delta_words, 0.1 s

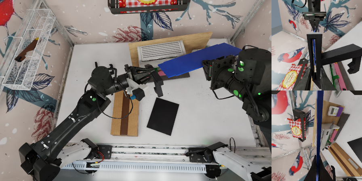R 207 452 290, -27 50 82, 16 86 -48, 4. L 20 484 277, 95 0 31, 15 87 -47, 20. Camera 853, -7 92 39, 100 8 0

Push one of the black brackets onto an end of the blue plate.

R tipaway 0 close 4 L left 2 down 1 away 6 tipnear 1 tipleft 1 close 20
